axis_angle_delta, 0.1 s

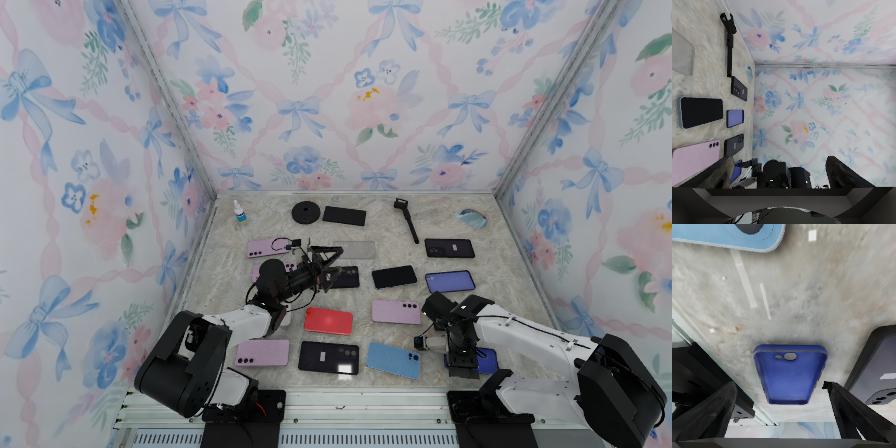R 114 -253 37, -4 -24 -97, 99 -14 -1, 91. L 302 72 211, 50 -87 0, 0 0 100, 91. Camera -117 75 885, 63 0 -78, 0 -100 0

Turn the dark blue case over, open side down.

right position: 0.7 0.2 -0.2; rotation: 0.59 -0.74 0.31 1.5; gripper: 9.2
left rotation: 0.37 0.93 -0.01 0.1; gripper: 9.2
